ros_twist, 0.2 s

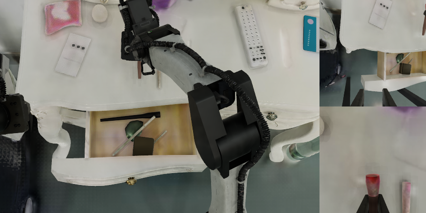R 463 -57 47, 48 2 -88, 0 -100 -3, 11. L 248 190 176, 47 -23 -85, 1 -96 27, 23. Camera -4 4 895, 34 -12 -93, -3 -99 11

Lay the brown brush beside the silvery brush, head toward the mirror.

right_twist: {linear: {x: -0.021, y: -0.009, z: -0.044}, angular: {x: -0.06, y: 0.15, z: -0.02}}
right_gripper: {position: 0.004}
left_twist: {linear: {x: 0.000, y: 0.000, z: 0.000}, angular: {x: 0.00, y: 0.00, z: 0.00}}
left_gripper: {position: 0.023}
